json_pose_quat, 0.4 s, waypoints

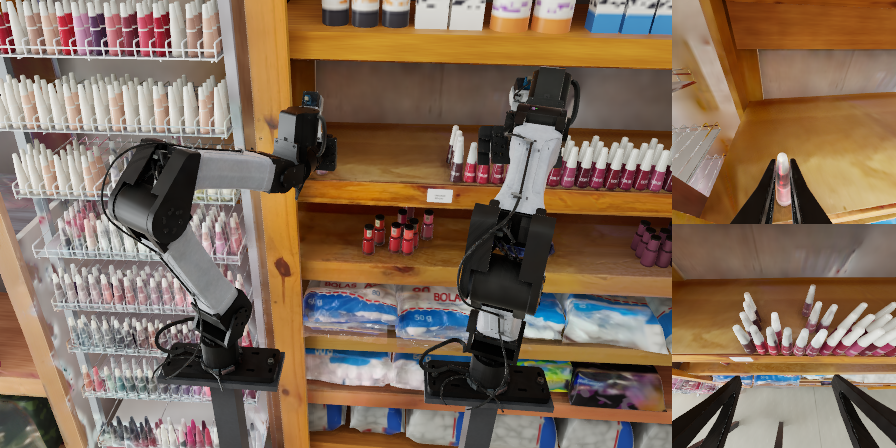R 278 -268 319, 85 3 -53, 2 -100 -2, 95. L 372 97 283, 98 -10 -17, -10 -99 1, 16. Camera -695 -38 749, 85 8 -53, 9 -100 0
{"right": {"position": [0.278, -0.268, 0.319], "rotation": [0.012, -0.875, -0.006, -0.484], "gripper": 0.095}, "left": {"position": [0.372, 0.097, 0.283], "rotation": [0.035, 0.764, -0.037, 0.643], "gripper": 0.016}}

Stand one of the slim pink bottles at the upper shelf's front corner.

{"left": {"position": [0.371, 0.099, 0.283], "rotation": [0.031, 0.766, -0.034, 0.642], "gripper": 0.005}}
